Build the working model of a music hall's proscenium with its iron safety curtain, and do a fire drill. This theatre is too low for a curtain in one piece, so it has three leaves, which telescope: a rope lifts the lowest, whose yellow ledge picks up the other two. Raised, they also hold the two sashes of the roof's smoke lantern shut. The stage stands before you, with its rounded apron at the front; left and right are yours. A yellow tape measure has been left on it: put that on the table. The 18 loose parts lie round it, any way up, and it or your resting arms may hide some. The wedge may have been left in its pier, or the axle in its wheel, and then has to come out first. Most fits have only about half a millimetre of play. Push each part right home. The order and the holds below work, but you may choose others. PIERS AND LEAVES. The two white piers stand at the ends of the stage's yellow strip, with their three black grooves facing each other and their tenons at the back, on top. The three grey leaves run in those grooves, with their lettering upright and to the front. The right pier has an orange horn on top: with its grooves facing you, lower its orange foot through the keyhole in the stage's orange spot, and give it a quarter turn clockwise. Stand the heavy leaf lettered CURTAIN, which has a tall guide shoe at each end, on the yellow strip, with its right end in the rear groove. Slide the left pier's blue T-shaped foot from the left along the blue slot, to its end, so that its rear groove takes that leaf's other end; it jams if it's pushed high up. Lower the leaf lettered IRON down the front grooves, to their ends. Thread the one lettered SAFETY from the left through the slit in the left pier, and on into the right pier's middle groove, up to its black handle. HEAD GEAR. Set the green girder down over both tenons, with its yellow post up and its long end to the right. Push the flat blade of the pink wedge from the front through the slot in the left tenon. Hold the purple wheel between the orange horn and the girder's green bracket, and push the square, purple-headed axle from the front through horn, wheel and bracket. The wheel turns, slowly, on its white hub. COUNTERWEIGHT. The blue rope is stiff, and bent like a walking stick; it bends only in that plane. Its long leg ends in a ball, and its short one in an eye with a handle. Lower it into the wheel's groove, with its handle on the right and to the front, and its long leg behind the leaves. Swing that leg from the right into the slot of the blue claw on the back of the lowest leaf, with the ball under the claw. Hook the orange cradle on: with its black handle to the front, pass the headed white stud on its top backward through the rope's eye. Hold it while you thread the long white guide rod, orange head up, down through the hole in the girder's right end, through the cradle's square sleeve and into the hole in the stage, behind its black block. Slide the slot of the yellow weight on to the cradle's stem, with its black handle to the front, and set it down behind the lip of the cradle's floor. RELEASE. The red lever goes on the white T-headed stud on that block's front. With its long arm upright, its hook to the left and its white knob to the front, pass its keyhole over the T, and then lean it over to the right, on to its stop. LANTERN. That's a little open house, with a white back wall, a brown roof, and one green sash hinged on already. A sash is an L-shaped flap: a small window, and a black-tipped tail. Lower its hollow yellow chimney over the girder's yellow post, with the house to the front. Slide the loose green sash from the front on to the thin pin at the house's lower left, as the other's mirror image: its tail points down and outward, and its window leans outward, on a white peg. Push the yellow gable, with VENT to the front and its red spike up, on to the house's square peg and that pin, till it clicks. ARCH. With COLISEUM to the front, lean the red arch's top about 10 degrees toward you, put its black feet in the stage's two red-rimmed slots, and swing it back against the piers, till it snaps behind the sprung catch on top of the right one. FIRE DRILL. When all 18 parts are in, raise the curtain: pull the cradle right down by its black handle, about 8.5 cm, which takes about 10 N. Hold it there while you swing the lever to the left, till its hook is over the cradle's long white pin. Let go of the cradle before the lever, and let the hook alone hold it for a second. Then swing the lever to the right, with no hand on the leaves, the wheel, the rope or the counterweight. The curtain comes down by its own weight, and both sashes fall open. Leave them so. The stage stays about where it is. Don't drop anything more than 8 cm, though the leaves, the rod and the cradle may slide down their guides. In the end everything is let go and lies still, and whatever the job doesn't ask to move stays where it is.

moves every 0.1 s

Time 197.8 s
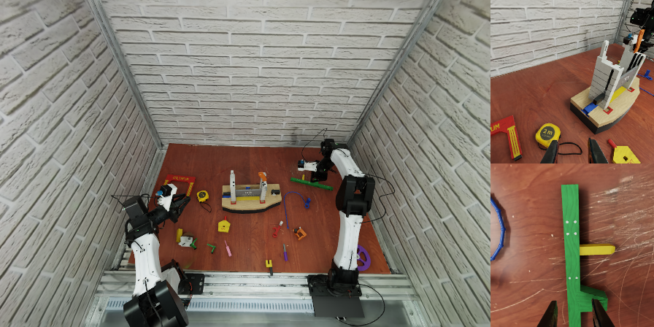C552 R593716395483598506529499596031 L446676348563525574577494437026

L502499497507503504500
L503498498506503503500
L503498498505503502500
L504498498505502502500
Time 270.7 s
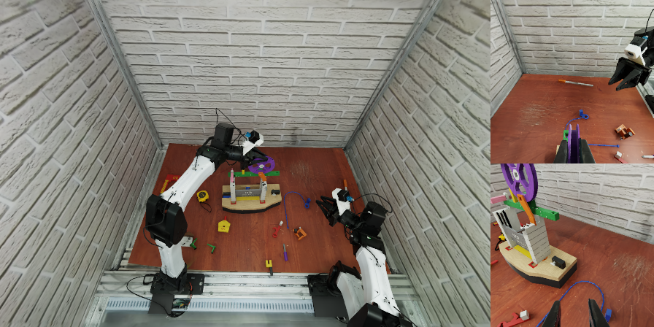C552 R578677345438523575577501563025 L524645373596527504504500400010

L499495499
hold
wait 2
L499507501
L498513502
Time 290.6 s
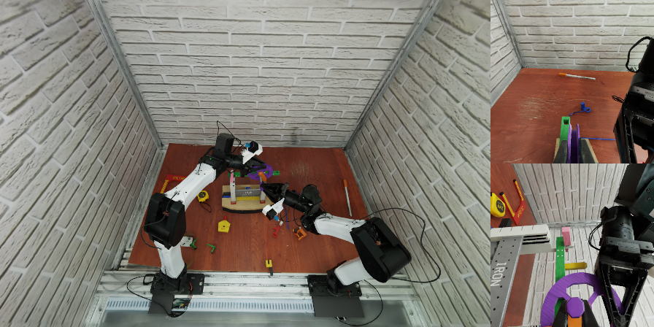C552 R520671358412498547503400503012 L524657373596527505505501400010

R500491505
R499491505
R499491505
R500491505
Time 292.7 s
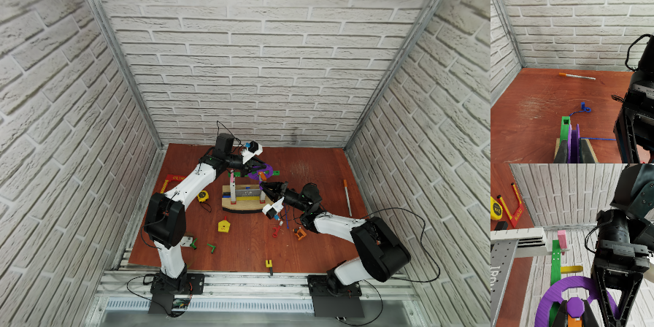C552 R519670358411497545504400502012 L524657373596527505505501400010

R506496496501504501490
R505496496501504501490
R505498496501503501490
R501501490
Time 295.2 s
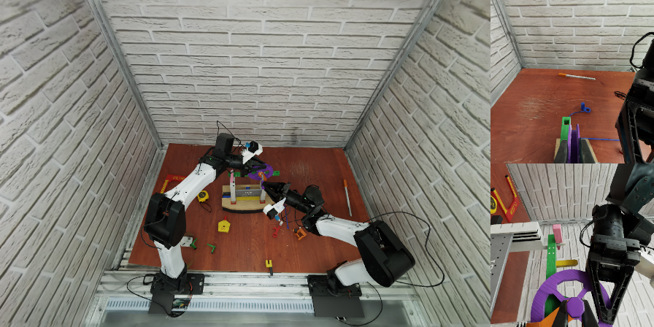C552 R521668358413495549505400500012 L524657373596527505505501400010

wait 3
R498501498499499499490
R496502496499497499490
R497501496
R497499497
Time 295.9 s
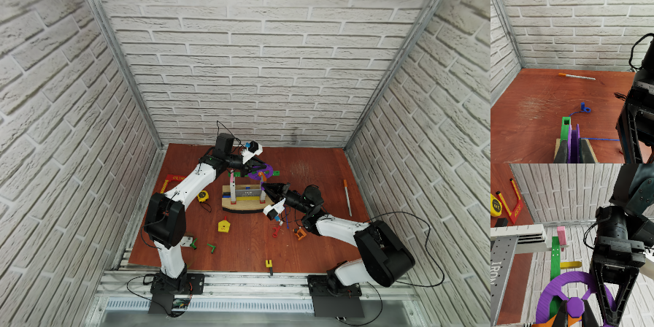C552 R521670357412497548504400502012 L524657373596527505505501400010

R498498498
R498497499
R498497499
R498497499
R498497499
R499497499
R499497499
R499497500
R499497500
R499497500
R500497500
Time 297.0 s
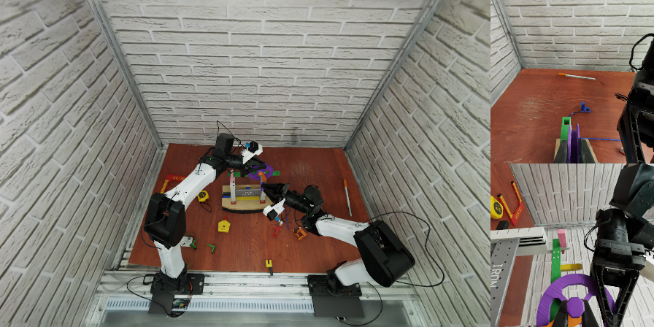C552 R520670357412497547504400502012 L524657373596527505504501400010

R500497500
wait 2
R501498502
R502498504501501501490
R502498505
R502500505
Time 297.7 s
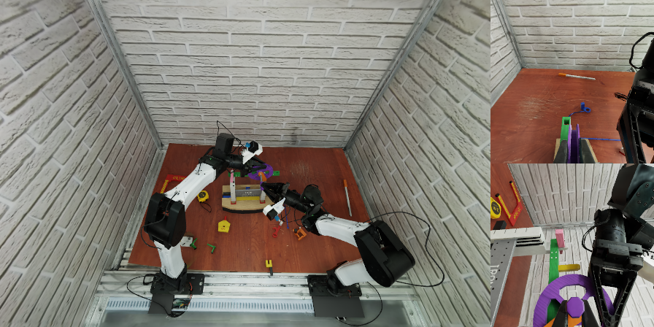C552 R520669357412497547505400501012 L524657373596527505504501400010

R502500506
R502501506
R502502506
R501503506
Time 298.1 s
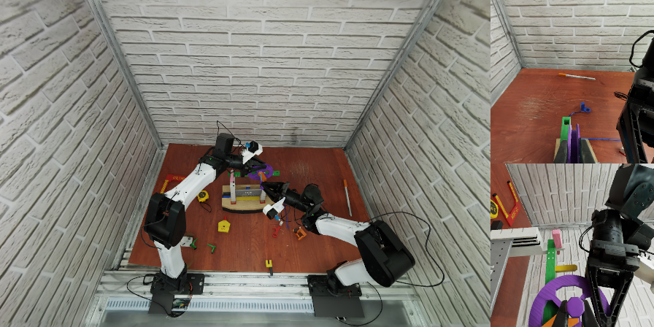C552 R520668357411496546505400501012 L524657373596527505504501400010

R501504508
R501505509
R502505508
R503505507
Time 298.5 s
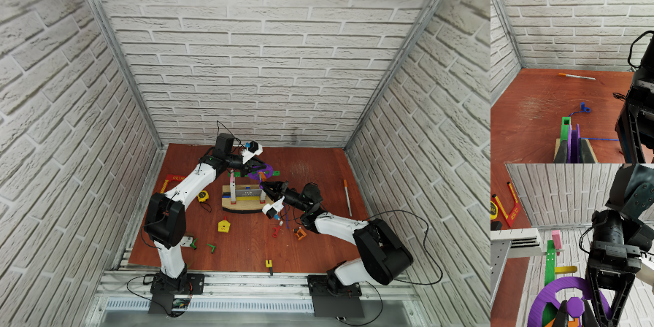C552 R519668358411496545505400501012 L524657373596527505504501400010

R504505507
R504505507
R504505507
R503504506
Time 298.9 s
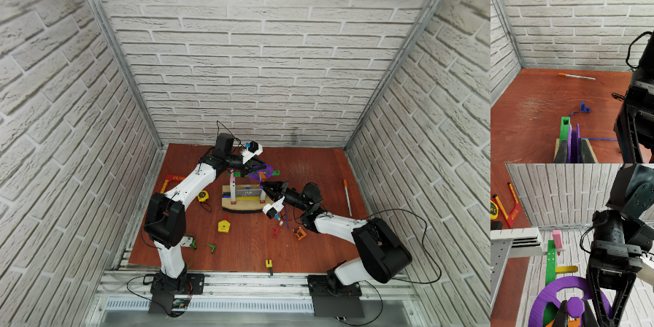C552 R519668358411495545505400500012 L524657373596527505505501400010

R503503505
R503503505
R502502505
R502502505
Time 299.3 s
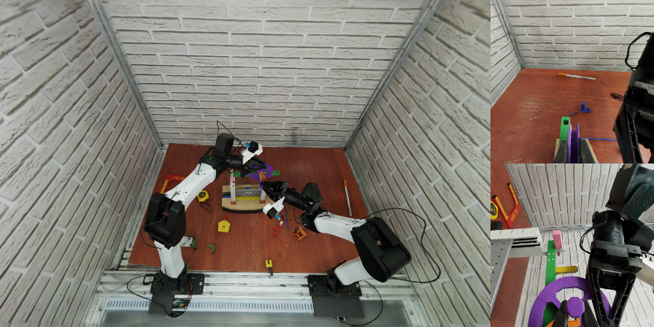C552 R519668358410495544505400500012 L524657373596527505505501400010

R502502505498503499490
R502502504
R502502504
R502502504
R502502504
R502502504
R502502504
R502502504
R502502504
R501502500499502500490
R500501497499501500490
R500501495500500500490
R499500494
R502502494499501500490
R504504495498502500490
R505505495498503500490
R505505496498503499490
R504504495
R501501490
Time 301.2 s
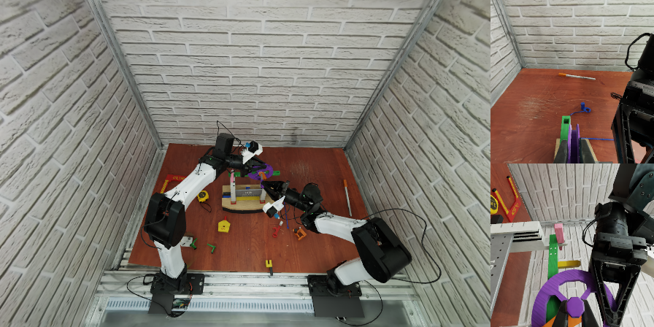C552 R520669360412496548505400502012 L524657373596527505505501400010

R500502490
R500502490
R500502490
R500502491
R499501493
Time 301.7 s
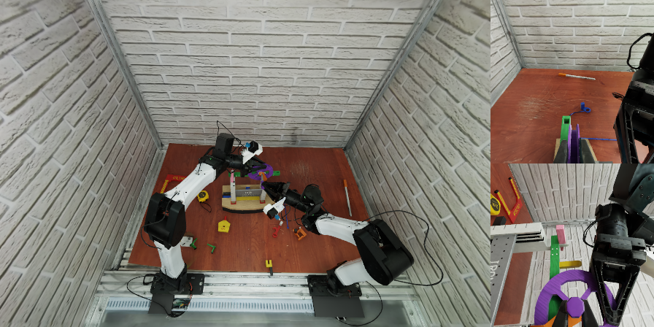C552 R521669358412497548505400502012 L524657373596527505504501400010

R499500495
R498500496
R498499497
R498499497
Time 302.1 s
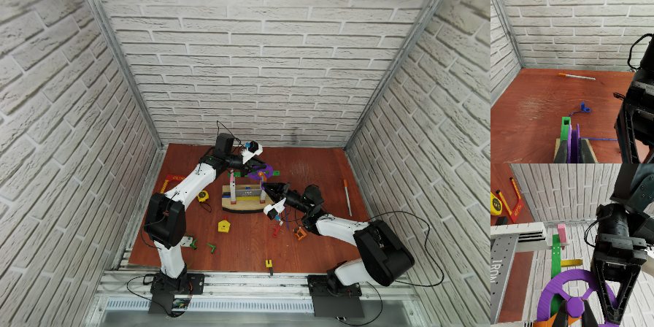C552 R521670358413497548505400503012 L524657373596527505504501400010

R498498498
R499498498
R499498498
R499498498
R499498498
R499498499
R499498499
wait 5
R498498498501498501490
R496498496
R497498496
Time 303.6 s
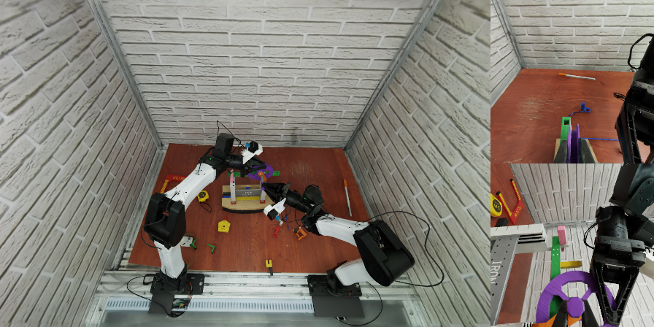C552 R521670358412497547504400502012 L524657373596527505504501400010

R497499497
R497500498
R498500498
R498500498
R498500498
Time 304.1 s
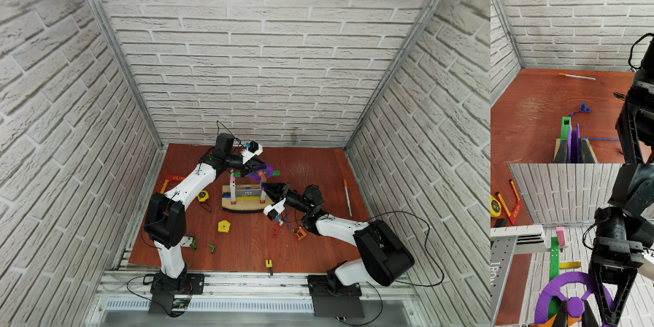C552 R521669357412496547505400501012 L524657373596527505504501400010

R498501498
hold
hold
R500502500
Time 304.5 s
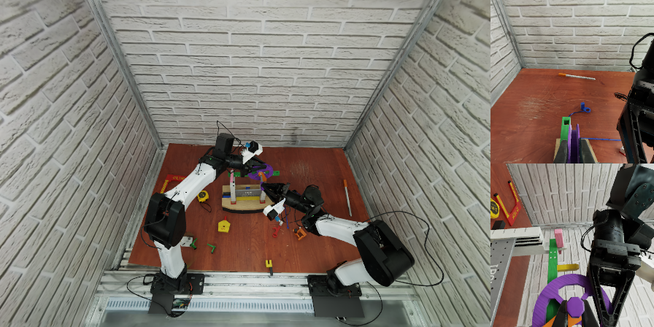C552 R520669357412496546505400500012 L524657373596527505504501400010

R500503500
R500503500
R500502500
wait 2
R501502503
R502502505
R501502506
R501502506
R500500506
R501498507
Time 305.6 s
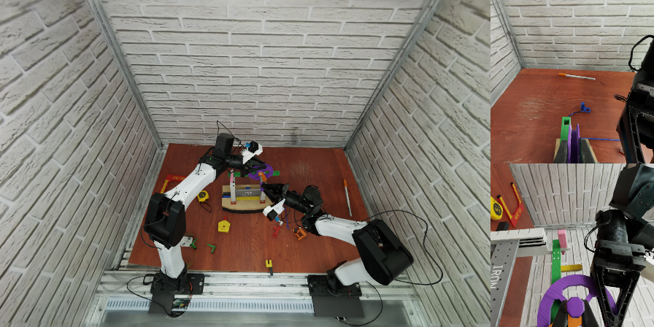C552 R520670357411497546505400502012 L524657373596527505504501400010

R501498507
R501497508
R501496510
R501495512
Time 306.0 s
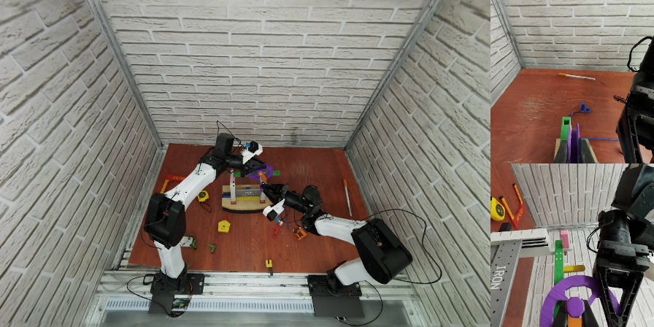C552 R520671357411497546504400503012 L524657373596527505504501400010

R501494511
R501494509
R502493508
R502493508
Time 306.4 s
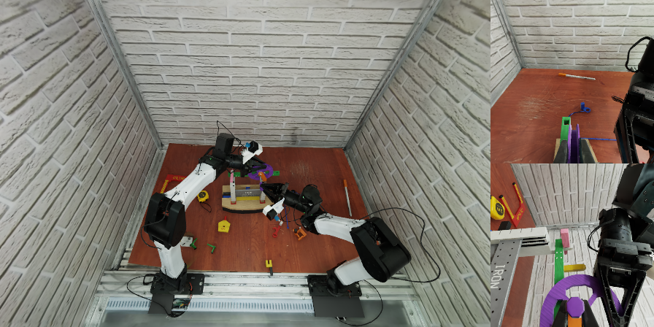C552 R520671358411497545504400503012 L524657373596527505504501400010

R502493507
R501495506
R501497505
R502498505
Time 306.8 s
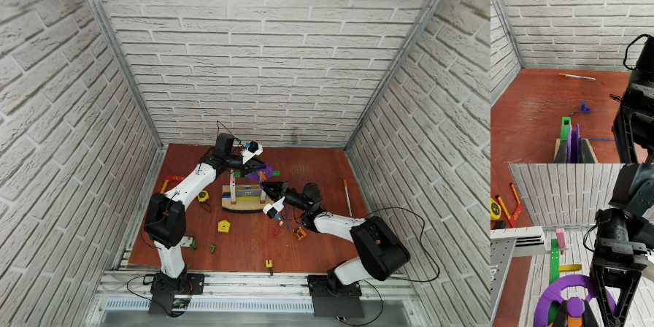C552 R520669359411496545505400501012 L524657373596527505504501400010

R501500503
hold
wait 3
R500501503
R501501506500501500490
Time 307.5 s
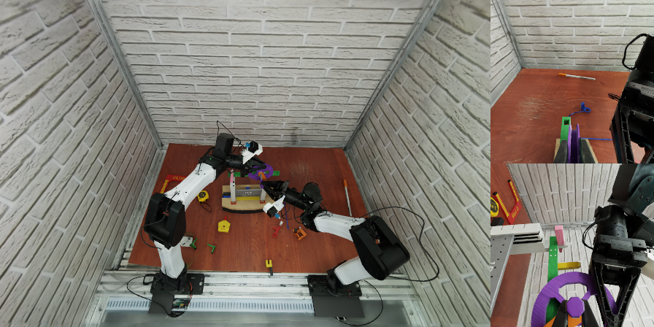C552 R520669360411496546505400501012 L524657373596527505504501400010

R500501507
R500501507
R501501506
R500500507
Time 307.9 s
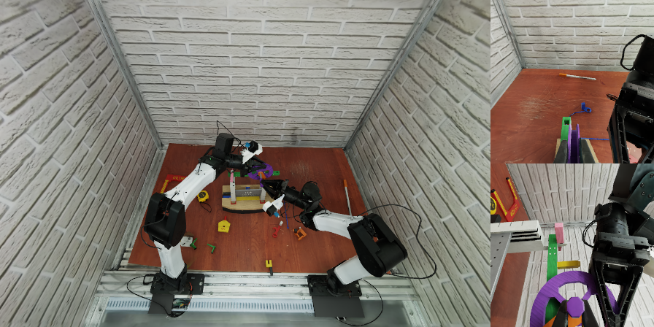C552 R520669361411495546506400500012 L524657373596527505505502400010

R500500508
R500501509
R500501511
R500500513
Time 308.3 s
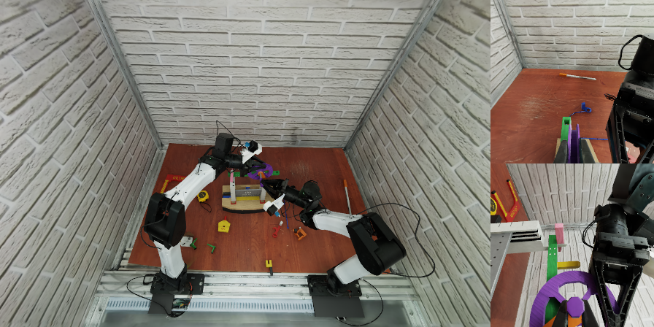C552 R520669362410495544506400500012 L524657373596527505505501400010

R500500512
R500500512498503499490 L501501498
R500500512498503499490 L501501498
R500500512498503500490 L501501499
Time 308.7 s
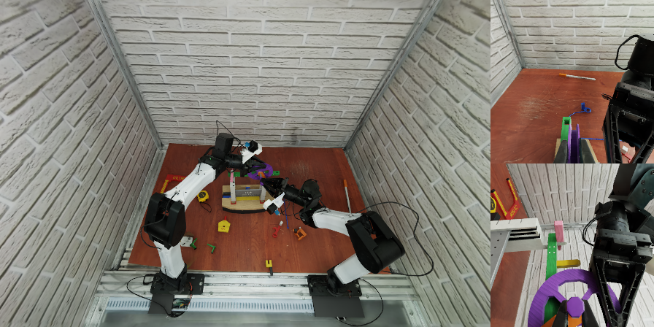C552 R520669363410495544505400500012 L524657373596527505505501400010

R500501507
R500501502
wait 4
L500501499499501500516
L500501499499501500516
